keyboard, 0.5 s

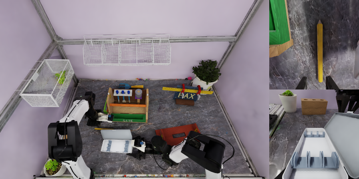R -41 813 241, -96 25 13, 12 -6 99, 67. L -235 806 384, 17 98 -3, -8 -1 -100, 26. Camera 872, -1 77 64, 100 2 0

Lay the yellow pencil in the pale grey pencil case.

R> x17 L> d1
